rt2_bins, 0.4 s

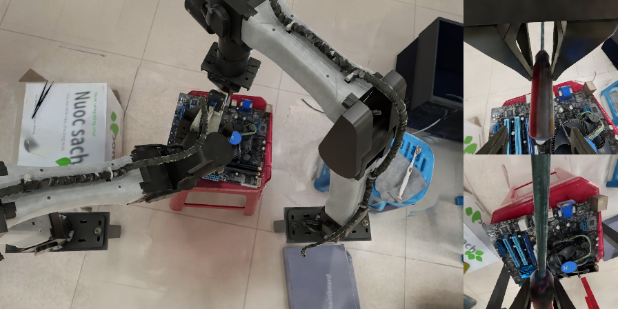R 292 -62 605, -5 0 -100, -42 -91 2, 22. L 234 -33 585, 80 -35 -49, -41 -91 -4, 61. Camera -6 -1 1219, 23 -10 -97, -3 -99 10

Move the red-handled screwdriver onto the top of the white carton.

0 128 128 128 128 128 128 255 130 127 127 128 127 127 207
